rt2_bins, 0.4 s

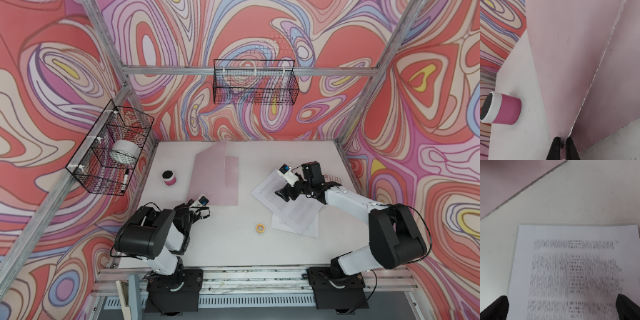R 351 -138 106, 48 52 -71, 74 -68 0, 88. L 309 284 45, 91 1 -41, -31 -65 -69, 5. Camera -115 72 873, 63 -2 -78, -2 -100 1

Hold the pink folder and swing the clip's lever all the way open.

0 128 128 128 128 128 128 22 129 140 133 70 129 138 252
